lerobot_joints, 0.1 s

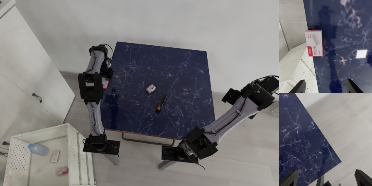R joints -50 77 100 -85 -5 -12, 194 -431 311, 38 -29 -88, -60 -80 0, 92. L joints 6 125 115 -82 1 10, 410 276 107, -5 0 -100, -7 -100 1, 63. Camera -174 11 947, 51 3 -86, 9 -100 2
{"right_j1.pos": -49.7, "right_j2.pos": 76.7, "right_j3.pos": 99.8, "right_j4.pos": -84.6, "right_j5.pos": -5.1, "right_j6.pos": -11.8, "right_grip.pos": 100, "left_j1.pos": 6.2, "left_j2.pos": 124.7, "left_j3.pos": 115.0, "left_j4.pos": -82.4, "left_j5.pos": 0.6, "left_j6.pos": 9.8, "left_grip.pos": 69}

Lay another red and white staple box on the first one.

{"right_j1.pos": -49.7, "right_j2.pos": 76.7, "right_j3.pos": 99.8, "right_j4.pos": -84.6, "right_j5.pos": -5.1, "right_j6.pos": -11.8, "right_grip.pos": 100, "left_j1.pos": 9.4, "left_j2.pos": 128.9, "left_j3.pos": 114.9, "left_j4.pos": -76.1, "left_j5.pos": 0.5, "left_j6.pos": 14.3, "left_grip.pos": 69}
